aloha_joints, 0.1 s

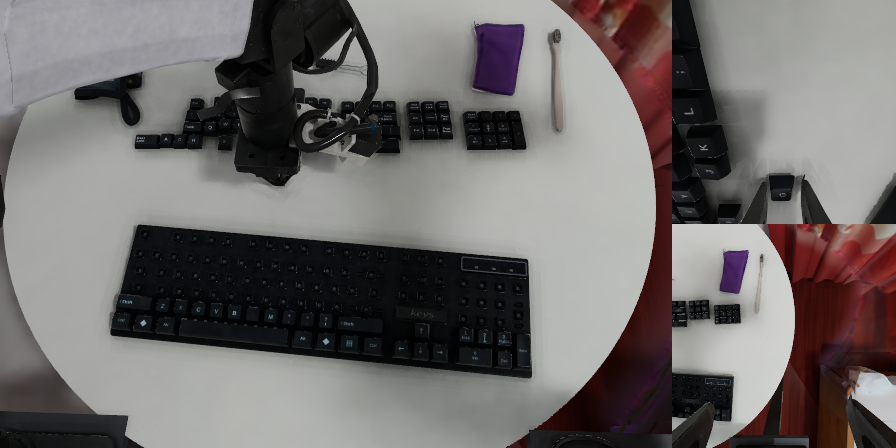R joints -13 79 98 -84 -7 -10, 280 -354 295, 45 2 -89, -1 -100 -3, 92. L joints -36 125 94 -61 0 55, 332 74 18, -1 2 -100, -100 1 1, 22. Camera 26 -13 535, 42 3 -91, 3 -100 -2
[-0.625, 2.175, 1.645, -1.069, -0.001, 0.958, 0.24, -0.230, 1.370, 1.713, -1.465, -0.114, -0.183, 1.00]

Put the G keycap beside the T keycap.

[-0.624, 2.181, 1.657, -1.077, 0.001, 0.959, 0.17, -0.230, 1.370, 1.713, -1.465, -0.114, -0.183, 1.00]
